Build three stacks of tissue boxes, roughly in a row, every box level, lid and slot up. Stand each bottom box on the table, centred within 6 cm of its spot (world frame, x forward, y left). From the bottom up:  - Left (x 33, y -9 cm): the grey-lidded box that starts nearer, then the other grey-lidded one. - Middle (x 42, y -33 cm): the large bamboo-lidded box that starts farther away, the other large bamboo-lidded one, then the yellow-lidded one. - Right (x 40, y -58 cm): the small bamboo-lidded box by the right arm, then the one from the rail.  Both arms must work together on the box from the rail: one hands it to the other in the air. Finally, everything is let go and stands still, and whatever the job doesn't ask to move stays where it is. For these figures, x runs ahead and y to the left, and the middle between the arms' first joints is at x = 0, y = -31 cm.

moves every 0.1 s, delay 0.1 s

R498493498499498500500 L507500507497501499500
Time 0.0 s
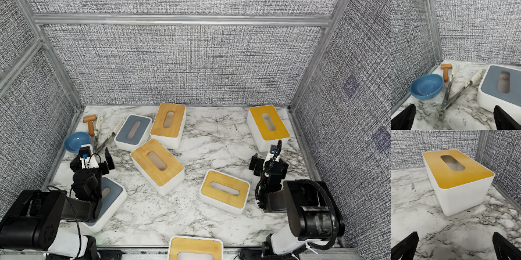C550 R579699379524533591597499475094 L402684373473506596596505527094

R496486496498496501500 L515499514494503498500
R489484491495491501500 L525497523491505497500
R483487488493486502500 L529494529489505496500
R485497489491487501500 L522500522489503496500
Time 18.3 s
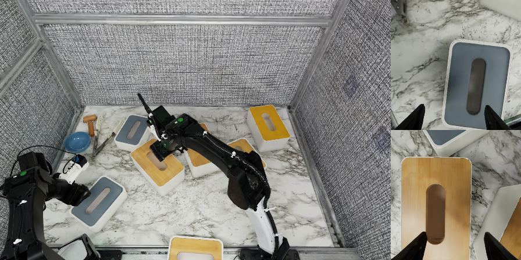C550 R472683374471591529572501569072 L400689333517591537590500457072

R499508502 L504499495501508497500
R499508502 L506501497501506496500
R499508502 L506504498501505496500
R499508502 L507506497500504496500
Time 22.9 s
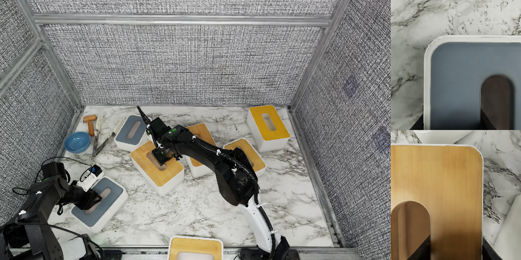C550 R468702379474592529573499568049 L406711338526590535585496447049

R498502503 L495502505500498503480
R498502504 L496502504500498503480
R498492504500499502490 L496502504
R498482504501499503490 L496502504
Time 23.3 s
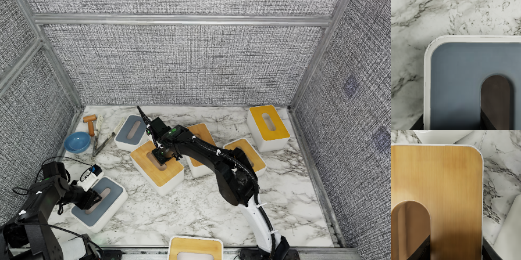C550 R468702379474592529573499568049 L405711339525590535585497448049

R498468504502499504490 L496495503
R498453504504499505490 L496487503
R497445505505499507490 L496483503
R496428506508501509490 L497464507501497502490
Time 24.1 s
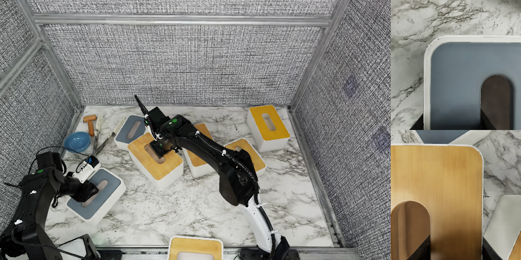C550 R468687379472591531574499567049 L406698342523589538586499450049

R519424500507513511490 L513495515497482500490
R514428501508510511490 L504493515500484501490
R521428509510511512490 L501493521502481502490
R529432515510511512490 L502494525504480503490
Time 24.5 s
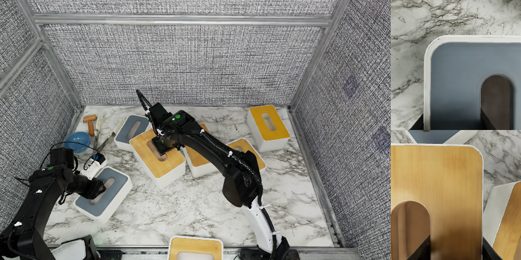C550 R472680378475591533580500561049 L412699342521592534591494460049

R540435519509513511490 L507494530504479503490
R534443517509511509490 L503494527505482503490
R535449517508510508490 L501494528505480502490
R534454516508508507490 L503491530506479503490
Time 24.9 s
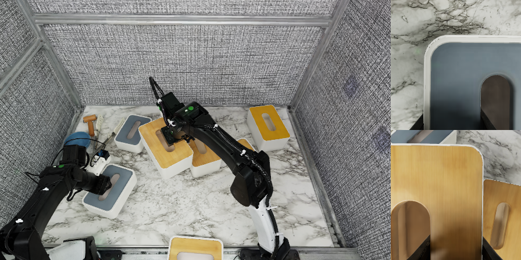C550 R483672384477589539586500551049 L416700346515592535596495472049

R539455517507508507490 L507490533506478503490
R531455513508506508490 L504488531507482503490
R533453516508505508490 L502484534508480502490
R534453517509504507490 L504483535508479502490
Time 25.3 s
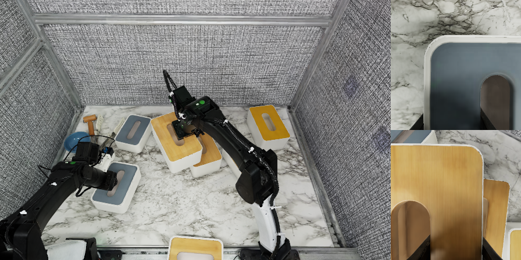C550 R494670388481590540590500543049 L420701349509593535599496485049

R537454519509504507490 L508482538508478503490
R528454515510503507490 L506484533508482502490
R529456516509502507490 L505486533509480502490
R529459516509502507490 L507489533509479502490
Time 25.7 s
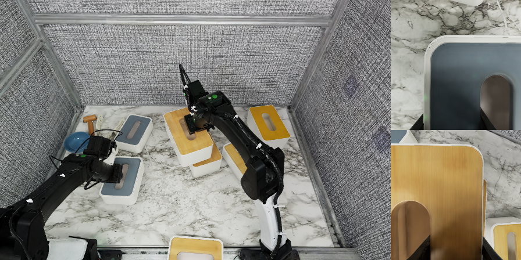C550 R505670394486590540593498537049 L424700354504594535600496499049

R528460515508501506490 L508491534508479503490
R523472514506501505490 L507500531509483502490
R518481511505500504490 L500507527509486502490
R508486508504499504490 L497508523509489502490
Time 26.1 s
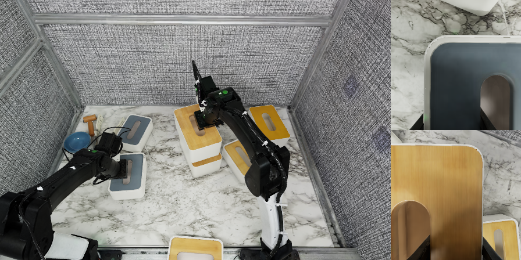C550 R514670398488591540594498534049 L427702359498594535599497512049

R502493505503498504490 L497510519508492502490
R499495505502498504490 L498509516508494502490
R498498505502498504490 L498507516508496502490
R498495507503498505490 L498505516508496503490
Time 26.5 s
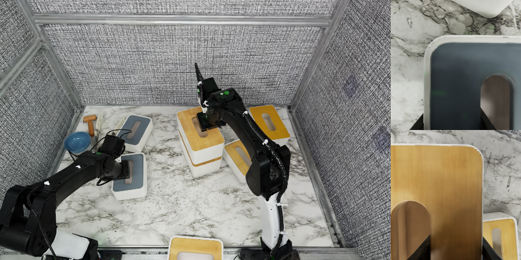C550 R515673397489592537594497534049 L427707359497593536599497516049

R498495507503498504490 L498500516507497503490
R498494509504499505490 L498497516507497503490
R497492510504499505490 L497495515507497503490
R497494509504499505490 L497495514507497503490
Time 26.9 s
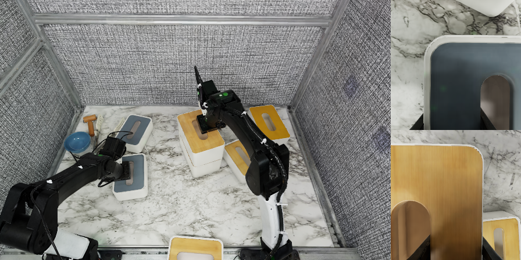C550 R515677397490593534594497535049 L427708360497593536599497516049

R497493509504499504490 L497495513506497503490
R498493508503499504490 L497496512506497503490
R499492507503499504490 L497496512506497503490
R499492507503499504490 L497496512506497502490
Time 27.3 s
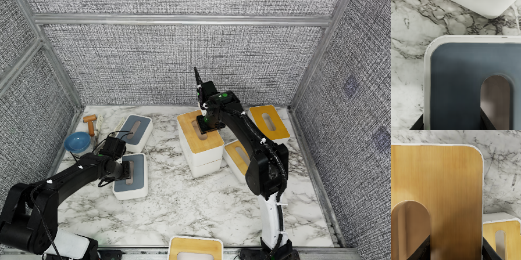C550 R515677397489593535594498535049 L427708360496593537599497516049

R499492507503499504490 L497496512506497502490
R499492507503499504490 L497495512506497502490
R499492507503499503490 L498495512506497502490
R499492507503499503490 L498495513506497502490
R499492506503499503490 L497495512506497502490
R499492506503499503490 L497495512506497502490
R499492506503499503490 L497495512506497502490
R499491505503499503490 L498495512506497502490
R499491505503499503490 L498495513506497502490
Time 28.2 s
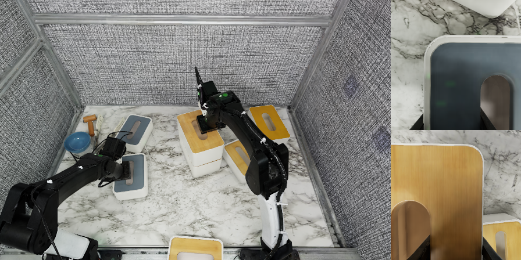C550 R515677397488593534594499535049 L427708361496593537599497517049

R499492505503499503490 L498495511505497502490
R499491505503500503490 L498496510504498502490
R499492505503500503490 L498496509504498502490
R499491505503500503490 L498496509504498502490
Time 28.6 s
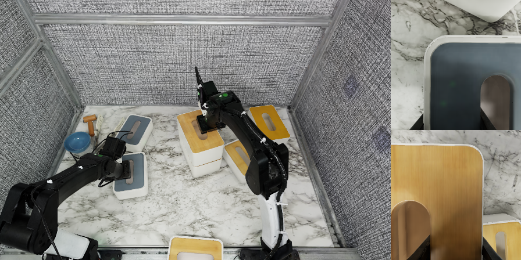C550 R515678398488593535594499535049 L427708361496592538598497517049

R499491505503499503490 L498496509504498502490
R499491505503499503490 L498496509504498502490
R499491505503500503490 L498496509504498502490
R499491505503500503490 L498496508503498502490
R499491505503500503490 L499497507503499501490
R499491505503500503490 L500497505
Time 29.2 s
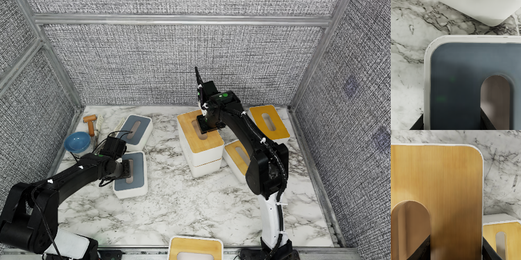C550 R515678398488593535594499535049 L426708362494592540598499518049

R499491505503499503490 L501497505
R499491505503499502490 L500497504
R498492504503499502490 L500497503
R498492503503499502490 L500498502
